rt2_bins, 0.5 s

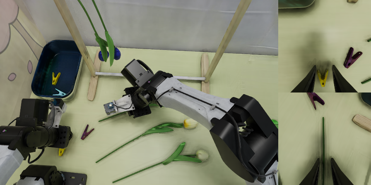R 264 103 17, -11 49 -87, 90 41 12, 29. L 153 309 26, 21 -3 -98, -3 -100 3, 41. Camera 60 -2 715, 36 9 -93, 10 -99 -6

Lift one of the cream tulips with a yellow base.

0 128 128 128 127 128 130 255 128 128 128 127 128 128 143
